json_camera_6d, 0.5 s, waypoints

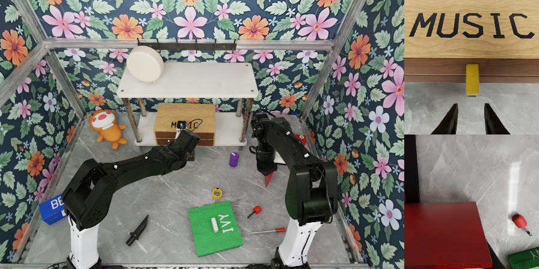R 242 135 890, 17 64 75, -8 77 -64, 29. L -75 51 946, 2 -17 99, 100 2 -2, 33. Camera 883, 1 -64 -76
{"right": {"position": [0.242, 0.135, 0.890], "rotation": [0.982, -0.052, -0.181, -0.077, 0.766, -0.639], "gripper": 0.029}, "left": {"position": [-0.075, 0.051, 0.946], "rotation": [0.021, -0.985, -0.171, 1.000, 0.025, -0.018], "gripper": 0.033}}

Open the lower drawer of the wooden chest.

{"right": {"position": [0.247, 0.135, 0.888], "rotation": [0.978, -0.081, -0.192, -0.062, 0.767, -0.638], "gripper": 0.030}, "left": {"position": [-0.075, 0.051, 0.946], "rotation": [0.021, -0.985, -0.172, 1.000, 0.025, -0.018], "gripper": 0.034}}
